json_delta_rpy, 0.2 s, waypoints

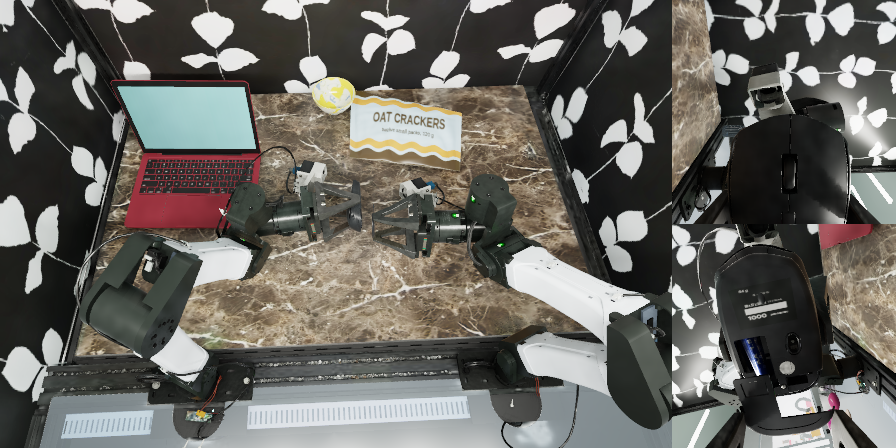R 222 -47 216, 7 99 -9, -24 -7 -97, 53. L 263 0 212, 7 -99 7, 3 8 100, 61. Camera -97 47 858, 46 -2 -89, -4 -100 0

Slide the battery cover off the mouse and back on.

{"right": {"position": {"x": 1.3, "y": 9.2, "z": 1.6}, "rotation": {"roll": 0.5, "pitch": -0.7, "yaw": 2.1}, "grip": 0.51}, "left": {"position": {"x": 0.0, "y": 0.0, "z": 0.1}, "grip": 0.53}}
